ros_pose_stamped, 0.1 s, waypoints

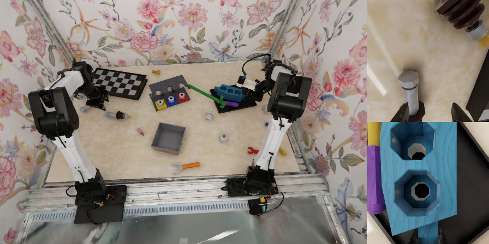R 446 -378 39, 26 40 -88, 89 -46 5, 18. L 421 339 72, 16 -12 -98, 96 -23 19, 46. Camera -183 -39 834, 53 0 -85, -5 -100 -3
right_pose: {position: {x: 0.4456, y: -0.3777, z: 0.0386}, orientation: {x: -0.824, y: -0.511, z: -0.221, w: 0.105}}
right_gripper: {position: 0.0178}
left_pose: {position: {x: 0.4212, y: 0.3387, z: 0.0723}, orientation: {x: 0.783, y: 0.613, z: 0.029, w: 0.097}}
left_gripper: {position: 0.0462}

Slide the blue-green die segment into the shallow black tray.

right_pose: {position: {x: 0.4496, y: -0.3723, z: 0.0544}, orientation: {x: -0.815, y: -0.514, z: -0.241, w: 0.118}}
right_gripper: {position: 0.0000}
left_pose: {position: {x: 0.4066, y: 0.3447, z: 0.0618}, orientation: {x: 0.786, y: 0.616, z: 0.002, w: 0.062}}
left_gripper: {position: 0.0469}
